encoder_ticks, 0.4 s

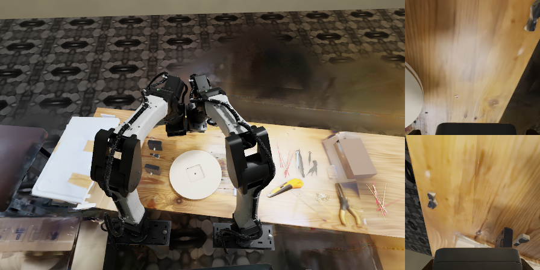R joints 22 108 88 -50 -17 106, 380 27 128, 19 38 -91, -97 -10 -24, 56. L joints -15 101 80 -52 6 -110, 375 62 128, 26 -17 -95, 96 10 24, 77. Camera -119 -32 881, 52 1 -86, 4 -100 1
2299,3281,3044,1477,1860,3258,56,1877,3199,2964,1454,2114,792,77

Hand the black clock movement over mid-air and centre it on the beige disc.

2270,3261,3019,1442,1834,3139,15,1953,3185,3007,1336,2126,1009,78
